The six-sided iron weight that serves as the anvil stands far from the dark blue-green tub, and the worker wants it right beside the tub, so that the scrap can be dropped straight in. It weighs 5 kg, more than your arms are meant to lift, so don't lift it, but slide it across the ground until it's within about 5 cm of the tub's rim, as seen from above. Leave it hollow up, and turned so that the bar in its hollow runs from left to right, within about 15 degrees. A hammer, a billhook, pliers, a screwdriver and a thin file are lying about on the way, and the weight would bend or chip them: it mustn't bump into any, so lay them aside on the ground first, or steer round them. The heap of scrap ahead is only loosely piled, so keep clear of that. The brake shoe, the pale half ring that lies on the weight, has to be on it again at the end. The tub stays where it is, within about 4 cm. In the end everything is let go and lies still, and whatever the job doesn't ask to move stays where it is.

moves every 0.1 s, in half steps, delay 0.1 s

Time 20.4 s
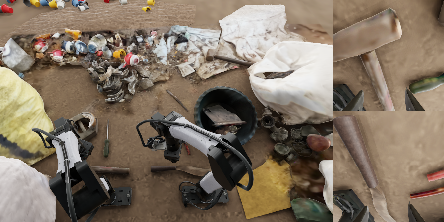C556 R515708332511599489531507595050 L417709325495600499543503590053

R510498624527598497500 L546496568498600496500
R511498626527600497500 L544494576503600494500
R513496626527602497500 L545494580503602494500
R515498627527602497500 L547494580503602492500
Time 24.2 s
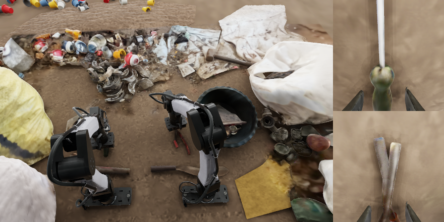C556 R519723370510599502595490528043 L432724343501600498599499513053

hold
R500498502500500500460 L498498500500500500460
R500496502500500500460 L498498500500500500460
R500494502500500500481 L500494500500500500468
R500490502500500500484 L500492500500500500476
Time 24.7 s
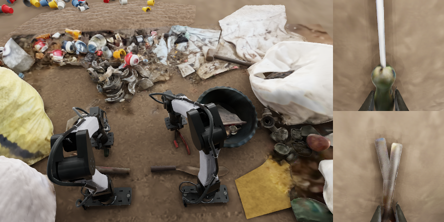C556 R519723370510600502595490528017 L431724343501600498599500513025

R496462500500500500484 L504460498500498500476
R492432497502500500484 L510428497502498500476
R472412483506480503490 L530392503508492501490
R450400476511462505490 L546370517516486504490
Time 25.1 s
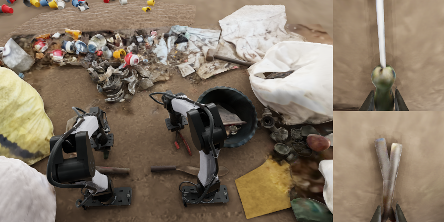C556 R520720366512599496595489530017 L434717339502600491599499512025

R442412465515436508490 L554386516518462504490
R446436460513422510490 L553412508516440504490
R464464449507414507490 L544444499512416503490
R473484440502408502490 L536460498510400503490
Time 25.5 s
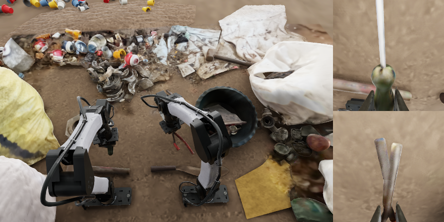C556 R512711359510599504579490560017 L443704338500600494596501529025

R473488436502404502490 L532470500510390503490
R471486436504402504490 L530474498510386503490
R469486436503402506490 L529478497510384501490
R469488436503402506490 L525484493508384501490
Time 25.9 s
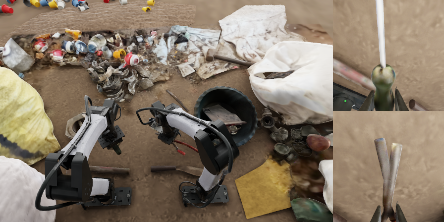C556 R510712348507599507543490590017 L448703337500600496571503571025

R471496440501406506490 L525502489506384501490
R472504444501412506490 L524520485504384500490
R476532461501438506490 L518544488504394500490
R481556472499462506490 L511558493504402498490
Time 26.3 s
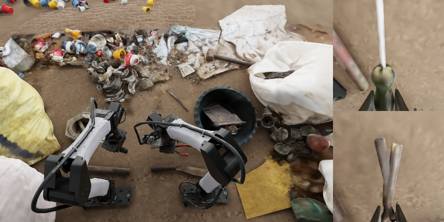C556 R507716340503599511501489599017 L451707335500600497526503597025

R488554482498482504490 L507574495502432498490
R492546485496490502490 L503586492500458500490
R491526489496494504490 L503576490496476500490
R491512491498496504490 L502558486494486501490
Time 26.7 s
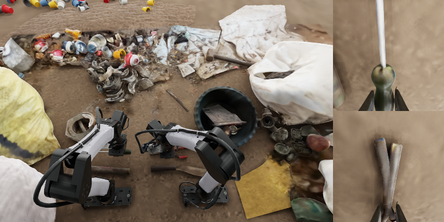C556 R506723339502599511496489599017 L452721335500600499501501600025

R491508489498496504519 L503528494498492500490
R491506489498496504519 L502512496500494500490
R491494489496496502515 L502506496500494500518
R491482491496496502500 L502504496498494500518
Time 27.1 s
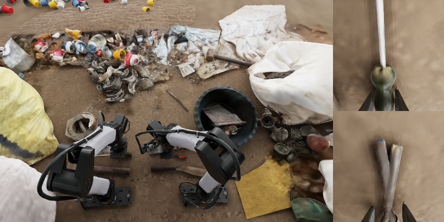C556 R506724339501599512495488599035 L452724335500600499499501600027

R489452493496496504500 L502492496500494500515
R484422498499496506500 L502478498
R487384511505504513500 L502442502
R494360517508510517500 L503408508
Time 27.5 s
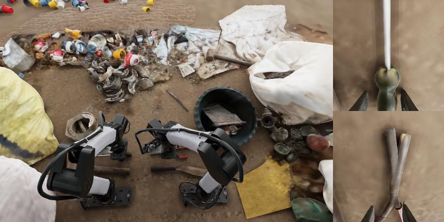C556 R508716337505600507494493600035 L451723332499600494498506600042

R525368525511536523513 L481382540516510500500
R555384533515562530513 L455374559520522502500
R579400531512578532517 L412402578523546509500
R585402530512584534511 L379432589526566517500
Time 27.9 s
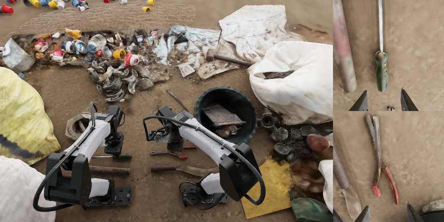C556 R519698341500599513522487597052 L446706338500600500504500600042

R585404530512586534515 L359452588524582523496
R585404530512584534510 L355460588519592526500
R585404530514584536516 L353460590519596528495
R585402530514582536511 L355458590519598528500
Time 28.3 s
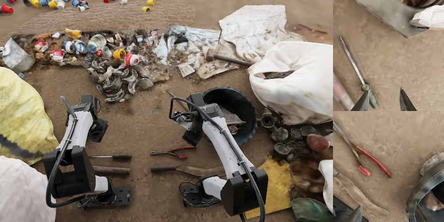C556 R539685346497598519566488574072 L423702352494599514538490592037

R581402530516580534515 L359460586519598528500
R579404531516578534510 L367464587519600526500
R561424527513564530510 L408496568514576520500
R544440523511550525505 L446528548509552511500
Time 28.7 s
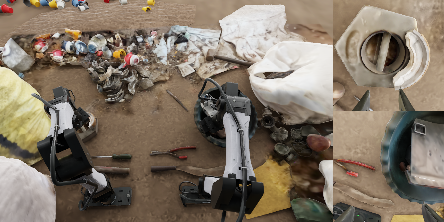C556 R556672350496596528593493537089 L400700365489596526573490568036

R514460514510528519500 L483524526505530505500
R497470510508514515500 L495510509502514500500
R485478506507506513500 L500500500502506500500
R485480504505504511500
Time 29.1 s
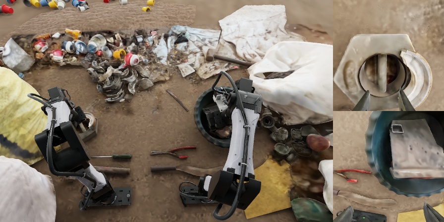C556 R559669351495595530597497526091 L398703368491595529581491558036

R487480505505504509500
R487480505505502509500 L498496500
R489484505505502507500 L496496500
R494492501 L496496500
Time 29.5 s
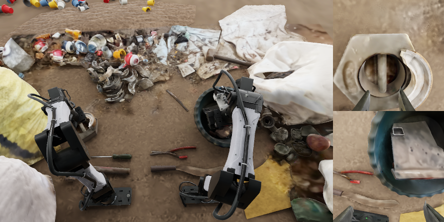C556 R558667352492595532597499525091 L398703368491595529581490558036

R496496500 L498496500
hold
hold
hold
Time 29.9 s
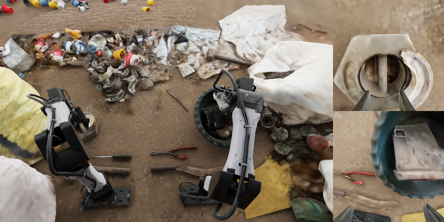C556 R557667352491594532597501524091 L398703368491595529581490558036

hold
L498508502
L496518504
L498534504
L498548502
L498560502495500495500
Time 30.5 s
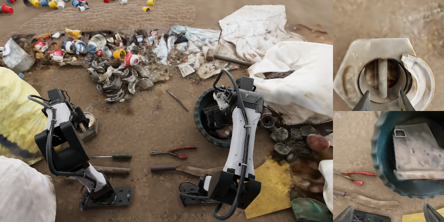C556 R557667352491594532597501524091 L397706370489594532581490558036

L500570500493500495500
L500566500493500495500
L500558498495500495500
L500546498494500497493
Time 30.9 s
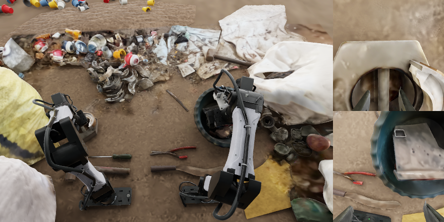C556 R557667352491594532597501524091 L396714371490594532581489558036

L502540496494500497493
L502530496494500497500
L502522496
L502516496
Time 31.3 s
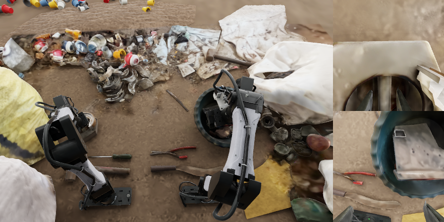C556 R557667352491594532597501524091 L396717370490595531581489558030

L502516496
L502516496
L502516496
L502512498
L502510496
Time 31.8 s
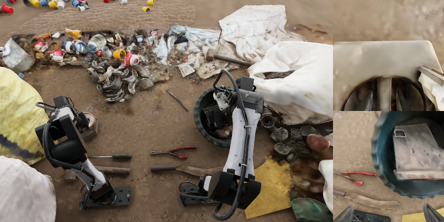C556 R557667352491594532597501524091 L396718371491595531581489558030

L500510496
L500508496
L500506496
L500506496
